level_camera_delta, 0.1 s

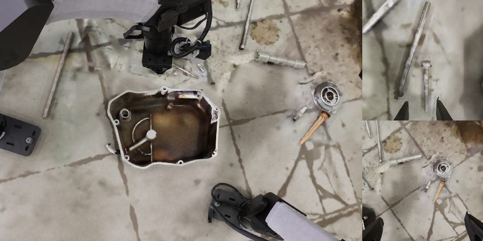R 427 387 145, 15 89 43, 95 0 -32, 92. L 72 665 258, 16 97 -16, -7 -15 -99, 28. Camera 698, 18 97 18, 98 -18 0

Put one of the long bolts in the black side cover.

R500500500500500500500 L496510497502498502501
